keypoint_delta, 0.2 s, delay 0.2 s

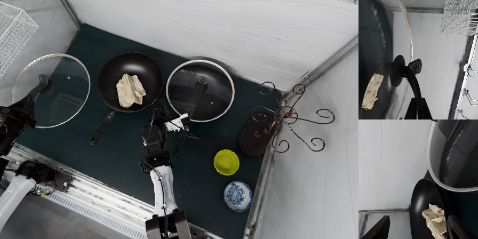R -60 745 285, 11 27 96, 22 93 -29, 72. L -513 647 278, 18 16 97, -1 -99 16, 5. Camera 939, 0 95 30, 100 0 0

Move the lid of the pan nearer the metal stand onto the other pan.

R536499489555491490522489500 L500494500501492500501483504
